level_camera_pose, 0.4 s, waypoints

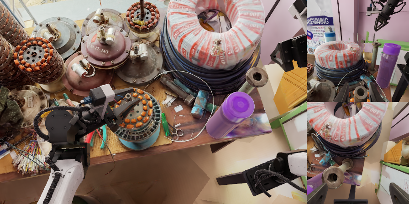R 344 560 331, -15 89 42, 93 -1 36, 94. L -53 612 228, 86 -3 51, 51 -4 -86, 31. Camera 870, 0 94 33, 100 0 0
R586640333485589542593499536094 L487653307586497551551496414031

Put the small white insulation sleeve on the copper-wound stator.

L489633305577512562563486424032
